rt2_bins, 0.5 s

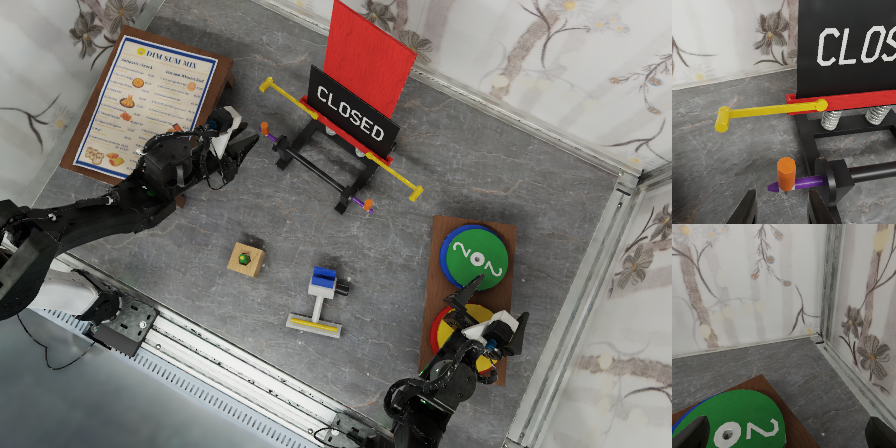R 350 -355 174, 97 -24 -7, -24 -97 -4, 95. L 423 194 127, 88 -30 -38, -32 -95 1, 32. Camera 203 -118 1022, 16 9 -98, 46 -89 -1

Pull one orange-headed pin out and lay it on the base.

0 128 128 128 128 128 128 0 128 128 126 129 129 127 168
